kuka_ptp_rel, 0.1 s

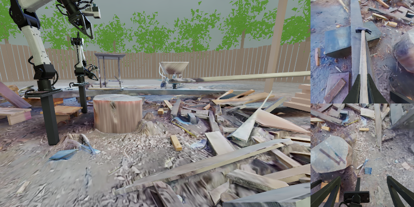R joints -14 77 99 -83 -5 -12, 278 -323 589, 48 -2 -88, -2 -100 2, 94. L joints 102 93 36 -39 51 96, 87 493 314, 78 10 -62, 14 -99 2, 13. Camera 523 -1158 404, 12 97 -22, 99 -12 0

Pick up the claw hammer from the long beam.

L: PTP_REL {A1 -0.61, A2 1.94, A3 -1.16, A4 4.18, A5 -0.65, A6 -0.89}
L: GRIP(54.8)
